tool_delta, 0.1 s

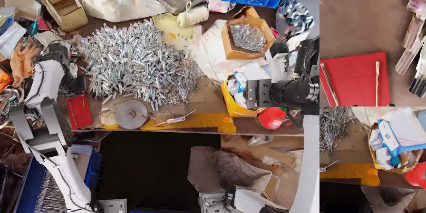R 278 525 263, -1 88 48, 100 -2 5, 92. L -331 793 387, -2 100 6, 98 1 20, 29. Camera 841, 0 92 39, 100 0 0

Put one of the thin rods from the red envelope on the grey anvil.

R500500500 L502502499500502500499
